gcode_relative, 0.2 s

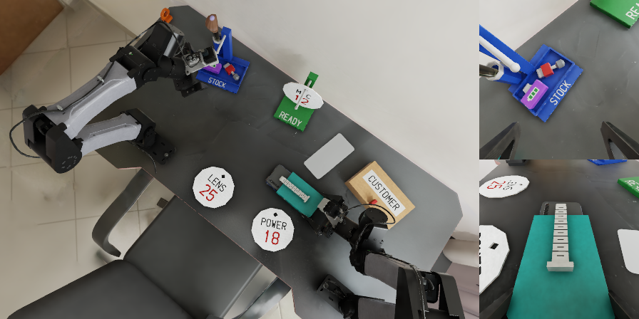R 166 -147 17, 2 89 -45, 100 -2 0, 82. L 247 362 136, 56 -24 -80, -57 -80 -16, 85. Camera -6 7 952, 15 12 -98, 63 -78 0

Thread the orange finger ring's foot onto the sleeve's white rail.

T1 G91 G1 X0.0 Y0.0 Z0.0 A0.0 B0.0 C0.0 S65.4
T2 G91 G1 X21.0 Y49.9 Z5.7 A-1.6 B-3.8 C5.0 S77.5
